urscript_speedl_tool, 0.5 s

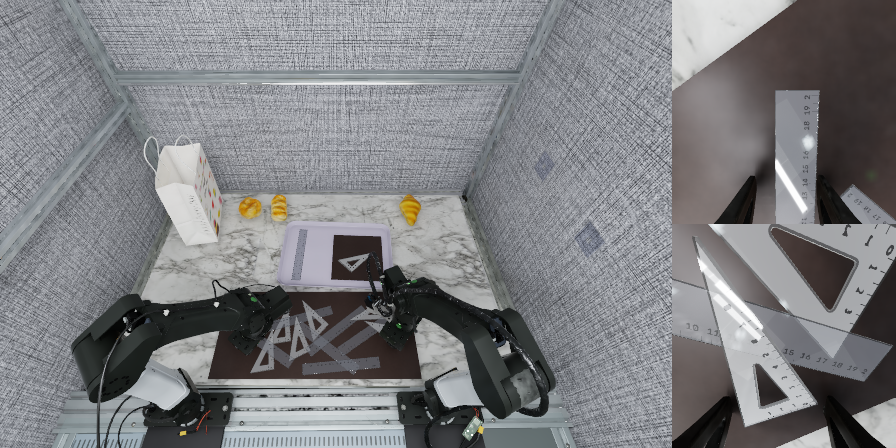R 174 860 307, 0 100 -1, 63 0 78, 69. L -239 859 298, -24 96 15, 55 1 83, 43. Camera 876, 0 77 64, 100 0 0

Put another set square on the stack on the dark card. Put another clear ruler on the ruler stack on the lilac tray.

speedl(in_tool([-0.002, 0.000, -0.055, -0.01, -0.01, 0.01]), a=5) # right
rq_move(139) # right
speedl(in_tool([0.016, 0.000, -0.053, 0.01, -0.01, 0.00]), a=5) # left
rq_move(208) # left
